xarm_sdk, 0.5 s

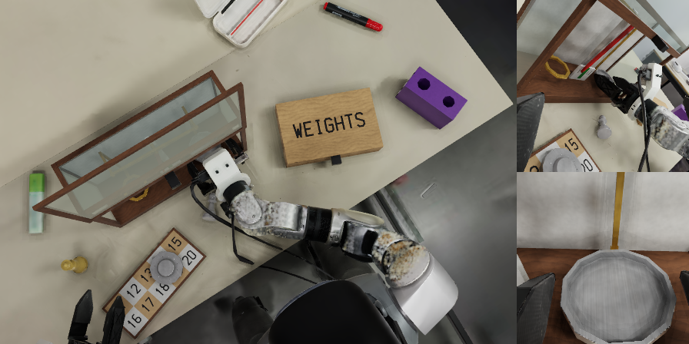R 381 -4 45, 95 2 -31, 2 -100 1, 70. L 231 260 171, 74 -67 -9, -46 -60 66, 79. Camera 151 26 952, 15 -10 -98, -54 -84 0
right.set_servo_cartesian([381.2, -3.8, 45.1, 178.9, -72.0, 2.1])
right.set_gripper_position(726)
left.set_servo_cartesian([230.7, 260.2, 171.2, 97.7, -48.5, 42.1])
left.set_gripper_position(818)

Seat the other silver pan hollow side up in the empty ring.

right.set_servo_cartesian([339.9, -1.4, 52.0, 178.8, -71.9, 2.7])
right.set_gripper_position(722)
left.set_servo_cartesian([230.7, 260.3, 171.3, 97.7, -48.5, 42.1])
left.set_gripper_position(822)
